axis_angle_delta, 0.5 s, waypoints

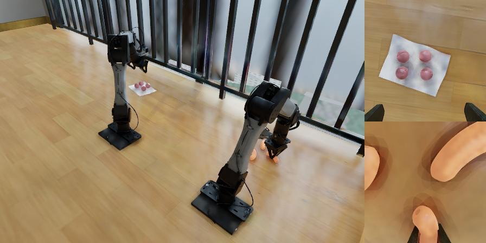R 346 -338 18, 0 -1 -100, 97 -26 0, 19. L 351 582 160, 39 5 -92, 15 -99 0, 92. Camera -545 -564 788, 61 54 -58, 67 -75 1

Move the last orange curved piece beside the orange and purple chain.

right position: -0.3 -0.3 -0.4; rotation: 0.04 0.87 -0.50 0.8; gripper: 3.8
left position: 0.0 0.0 0.0; rotation: -0.50 -0.77 -0.41 0.1; gripper: 9.2
